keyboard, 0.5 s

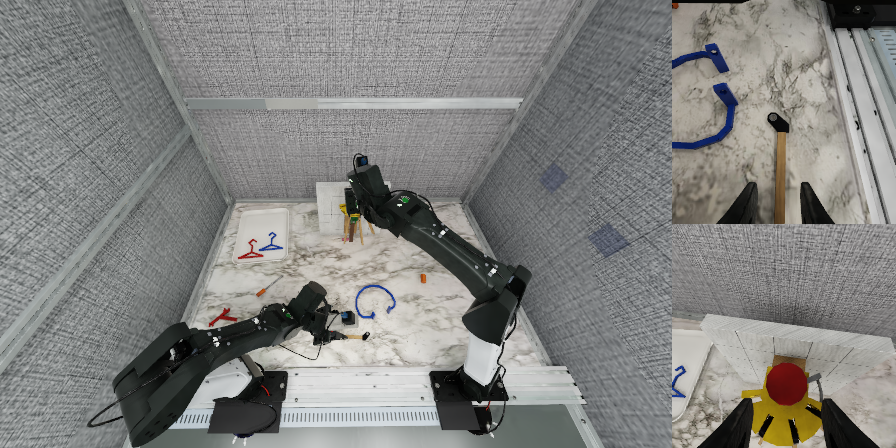R 67 467 508, -13 50 86, 99 -3 16, 50. L 25 738 189, 75 66 -4, -3 -3 -100, 32. Camera 796, 0 77 64, 100 0 0

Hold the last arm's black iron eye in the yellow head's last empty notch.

L> x1
